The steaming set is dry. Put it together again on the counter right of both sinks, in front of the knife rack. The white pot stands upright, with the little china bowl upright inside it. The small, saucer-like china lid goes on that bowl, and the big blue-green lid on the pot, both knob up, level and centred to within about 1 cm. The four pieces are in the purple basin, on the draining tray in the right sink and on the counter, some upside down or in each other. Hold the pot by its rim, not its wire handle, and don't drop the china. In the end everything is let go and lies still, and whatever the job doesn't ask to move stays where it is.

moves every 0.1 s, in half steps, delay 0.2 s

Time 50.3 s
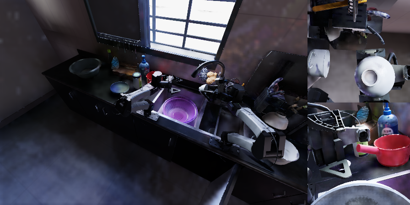C546 R588644417425507565566514574077 L552651438600502493503400507091

R570512470491528491500 L465516542519478520500
R569504468495528489500 L465516542520478521500
R568500470496528487500 L463516543519478524500
R568498470495528485500 L462518548518478527500
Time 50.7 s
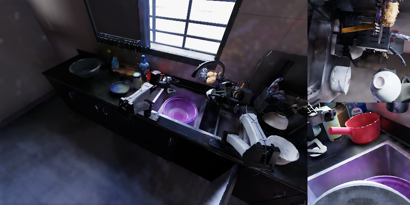C546 R601650412439519577579521557077 L546658444598517505517402506091

R567498469494528483500 L458518550517478530500
R567498469496526482500 L455520549515480530500
R567498469494526483500 L454520546516482532500
R566500471491526482500 L452518547516484532500
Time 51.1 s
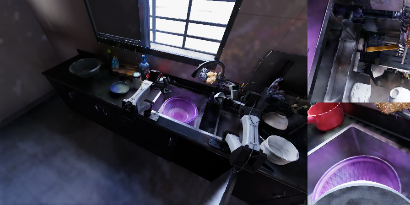C546 R617654406462534586592522532077 L539664450592535518534406508091

R566498471491524482500 L449516546514486533500
R569500472489524483500 L446516545513488536500
R572502470487524482500 L445514541512490537500
R572500469487522482500 L444514539512492537500
